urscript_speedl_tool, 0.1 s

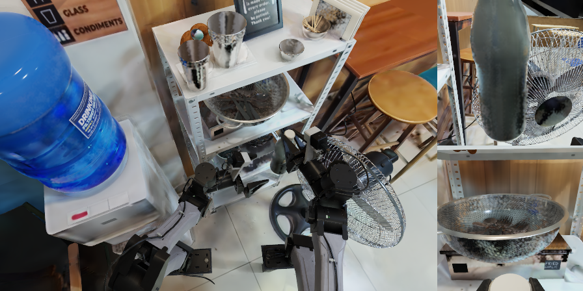R 182 586 365, -43 -5 90, 90 1 43, 30. L 108 711 322, 95 1 30, 30 -6 -95, 91. Camera 458, -2 87 50, 100 2 0

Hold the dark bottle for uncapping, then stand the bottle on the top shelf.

speedl(in_tool([0.005, 0.002, -0.004, -0.03, 0.00, 0.01]), a=5) # right
rq_move(255) # right
speedl(in_tool([0.000, 0.000, 0.000, 0.00, 0.00, 0.00]), a=5) # left
rq_move(0) # left
